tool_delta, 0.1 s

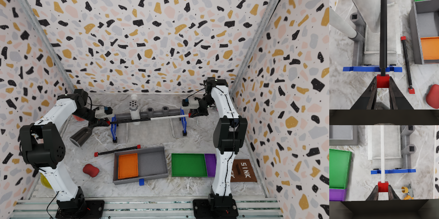R 160 705 558, -48 88 2, -11 -9 99, 22. L -301 725 508, 56 82 14, 11 9 -99, 22. Camera 873, 1 77 64, 100 -1 0

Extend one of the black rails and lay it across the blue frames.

R492502509502498501478 L496501497499499498478
